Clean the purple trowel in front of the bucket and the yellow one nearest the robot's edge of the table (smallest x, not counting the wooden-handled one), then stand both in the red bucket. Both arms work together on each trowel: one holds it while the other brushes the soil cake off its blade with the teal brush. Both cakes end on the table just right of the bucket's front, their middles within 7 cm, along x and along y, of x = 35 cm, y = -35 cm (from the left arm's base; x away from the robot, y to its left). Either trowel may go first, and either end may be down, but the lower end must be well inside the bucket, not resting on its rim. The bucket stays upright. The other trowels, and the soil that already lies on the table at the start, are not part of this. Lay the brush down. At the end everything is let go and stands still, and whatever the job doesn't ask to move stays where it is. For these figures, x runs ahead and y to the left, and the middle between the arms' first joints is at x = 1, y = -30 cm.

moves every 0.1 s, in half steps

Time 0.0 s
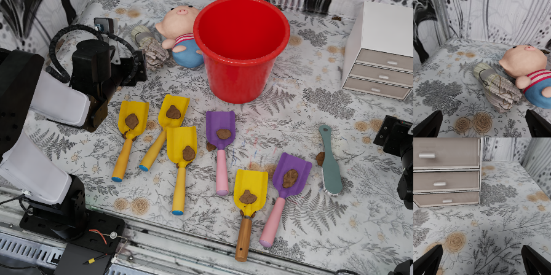C559 R607663361538546580591497459093 L450654411513535593599495488093

R491504505492498502495 L515504485496500499495
R484506509487496504495 L530508473491498498495
R475506515479494506487 L547510453489498497488
R471500521475492507489 L550510442486494496490
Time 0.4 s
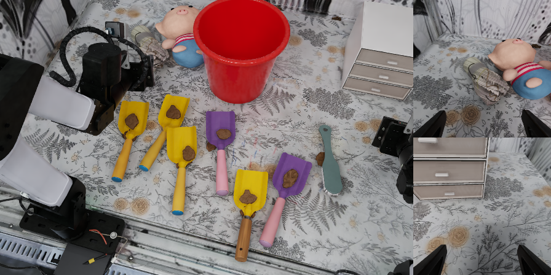C559 R604665363535553577592495461081 L457655406517538591599494484082

R466500520472494510494 L544514437484488496495
R478502510477498509500 L519514457487486498500
R475508501474498510490 L514518454485484498490
R474510497471498508490 L515518450485484498490
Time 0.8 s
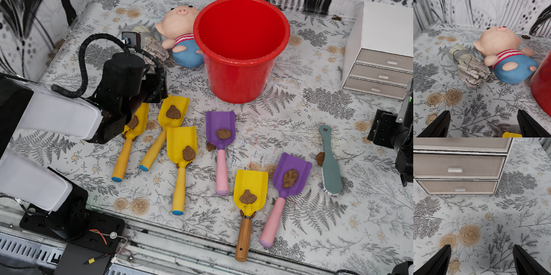C559 R601665365531562572594494465073 L464657399517544588599492485075

R468504503469496509494 L534514438485486498494
R474500505477496507500 L523508456489488499500
R475506499473498508490 L517506460489484499490
R473514491467498509491 L521498458491484498490
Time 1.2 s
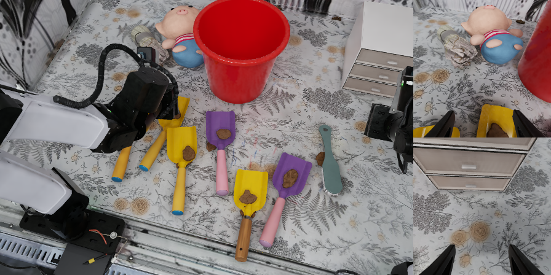C559 R596665367526572564595493469061 L472661388517552584599492485063

R463514496463496511495 L538494445491488496494
R471512494471496508500 L524490460494488495500
R469514488469496509490 L516494460495484497490
R468516484467496509490 L518496455493484498490
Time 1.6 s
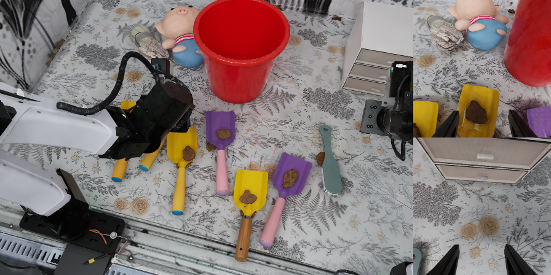C559 R592665367522580556596493473054 L479662381518556581598490485055

R461512488463494511495 L535494442493488498495
R468508490471496508500 L521494458496488499500
R466508485469498507490 L513502459496486501491
R465510479467498508490 L511506453495486504491
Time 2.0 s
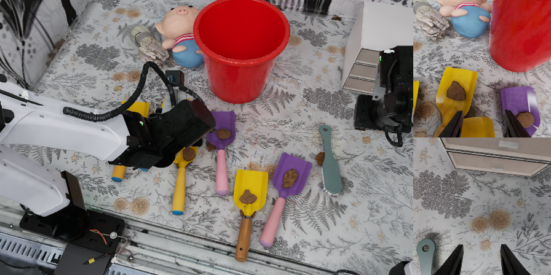C559 R587666367517587546597493477045 L486662371520559578598487485046

R459508481463496509495 L526504438495488504495
R469506480471498506500 L519498457498488501500
R470506475469498507494 L511498459499486502500
R467506472465498508494 L508500454499484504500
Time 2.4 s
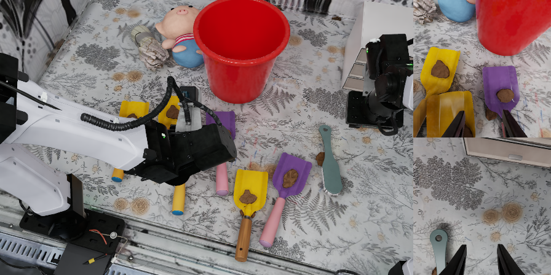C559 R581666367513594533598493481036 L494664360520563575598486485042

R460504476461498509500 L522500440499488504500
R466504476469498507500 L514496456501488504500
R468506470467500508500 L505498461503484503500
R469504465464500506500 L501498466506480505500
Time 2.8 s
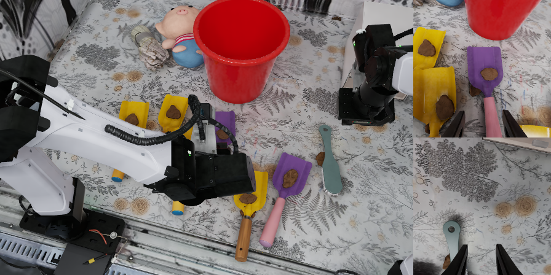C559 R576666366509597520599494484034 L500665350519566573598486487042

R469502472464500506500 L507498460508482506500
R469502472468500505500 L507496465508484506500
R479502471474500505500 L491490484510486505500
R478502469470500504500 L486490494510484507500
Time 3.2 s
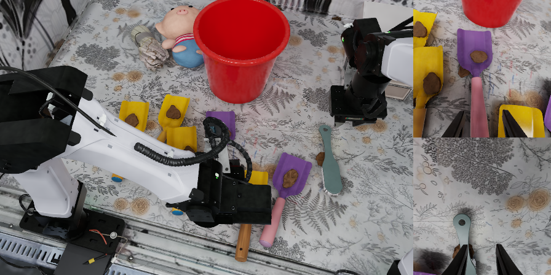C559 R572666365507599511599495486034 L505667343518567573598485490042

R477500471466500506500 L484490501511484509500
R472500475466498506500 L489490499511486509500
R473502470466498506500 L489490499513488509500
R482500468472500504500 L486488502513490509500
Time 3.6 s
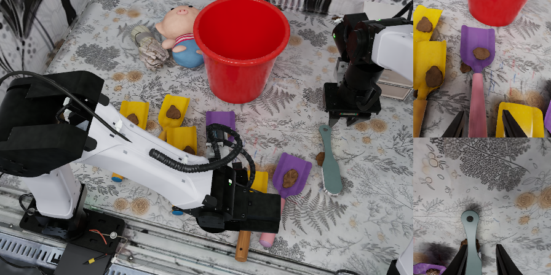C559 R569666365504600499599496489034 L505667341512566574599486497042

R484500467468500505500 L484488509513492509500
R483500470462500507500 L482486511511496509500
R479500471459498508500 L485486513511496509500
R482500468457498508500 L486486510510498507500
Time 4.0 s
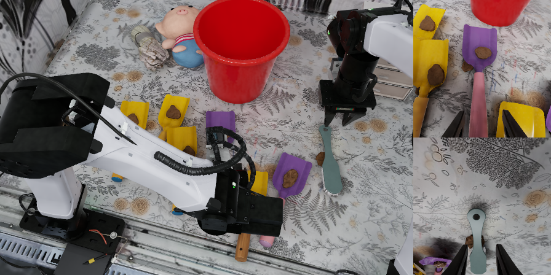C559 R567666365501599488599498489034 L505667340511566574599486498042

R488498460459498508500 L486486510510498507500
R493494460466498506500 L486486510510498507500
R498494463474498503500 L487486512510498507500
R499494467480498502500 L487486512510498507500
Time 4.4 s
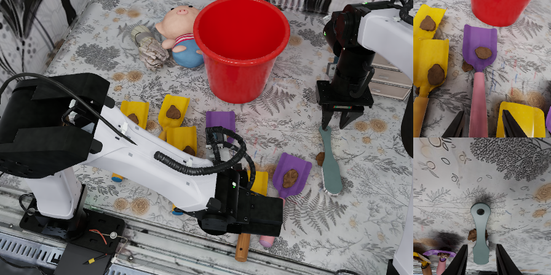C559 R565666363499598478599499490034 L504667340511566574599486498042

R499496473484498501500 L487486512511498509500
R500498477486498502500 L486486510511498509500
R500498479488498501500 L486486510511500509500
R501498481488498501500 L488486510510500507500
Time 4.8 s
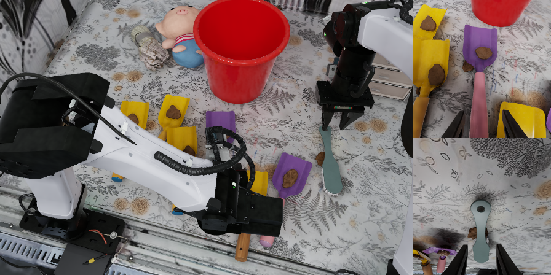C559 R565666363498597477599499490034 L504667340510566574599486499042

R500498479488498501500 L489486512510498507500
R500498479488498501500 L489486512510498507500
R500498479487498499500 L489486512510498507500
R500498479487498499500 L488486510510500507500
R500498479487500499500 L488486510510500507500
R503498480487500499500 L490488509509500508500
R501498481487500499500 L490490509509498508500
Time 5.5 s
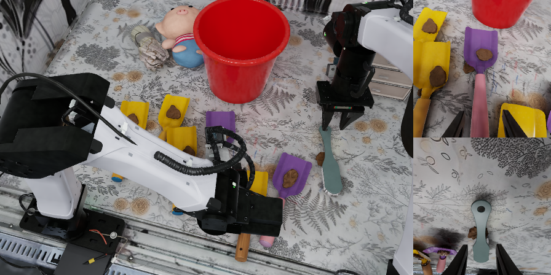C559 R565666363498597477600499490034 L504667341510565575599487498042

R501498481487500499500 L490490509508498506500
R501498481487500499500 L492490507508500506500
R503498480487500499500 L492490507508500506500
R501498481487500499500 L492492507506500507500
